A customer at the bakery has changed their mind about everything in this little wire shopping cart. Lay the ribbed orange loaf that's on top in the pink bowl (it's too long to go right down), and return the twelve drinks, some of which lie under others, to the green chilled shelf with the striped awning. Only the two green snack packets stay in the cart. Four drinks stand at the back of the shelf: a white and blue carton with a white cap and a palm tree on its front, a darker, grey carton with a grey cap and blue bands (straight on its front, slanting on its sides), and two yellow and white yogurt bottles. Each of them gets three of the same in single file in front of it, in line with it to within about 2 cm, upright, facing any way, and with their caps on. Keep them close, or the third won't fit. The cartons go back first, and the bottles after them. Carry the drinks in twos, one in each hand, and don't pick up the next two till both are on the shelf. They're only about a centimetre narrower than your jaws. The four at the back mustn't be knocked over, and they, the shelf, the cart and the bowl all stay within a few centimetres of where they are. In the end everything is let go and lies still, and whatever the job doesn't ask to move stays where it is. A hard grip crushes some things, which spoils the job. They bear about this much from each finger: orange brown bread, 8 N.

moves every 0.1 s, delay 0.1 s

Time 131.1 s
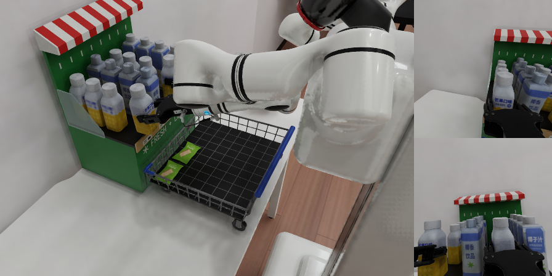C541 R470626460405495531531500595045e566602476 L456627422410532529530498595048e492577371

R492503503 L486507505499499503490
R492502501 L487505506
R493502501e512509495 L488503506
R494502501e515511495 L489502504e501514487
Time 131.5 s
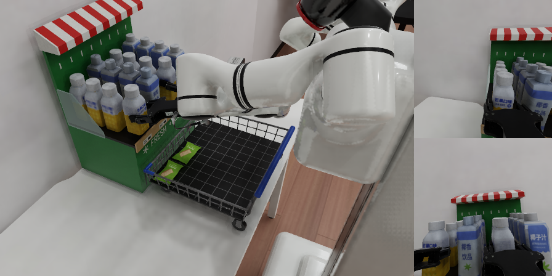C541 R466627461405494532532500595045e568604473 L451630424409531528529500596048e493581368

R496503502 L490501503e502517485
R498500501 L495502500
R498501498 L497502501
R498502499e510507494 L497503502
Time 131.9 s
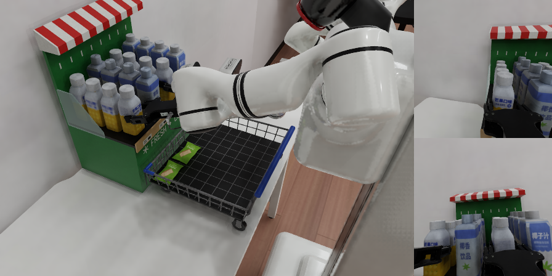C541 R465629462406495532532500595045e571607472 L449631425409531528529500596048e494585365

R497503499e511509493 L496505501e505514491
R498504501 L497505502e506516490
L498504499
R500499498
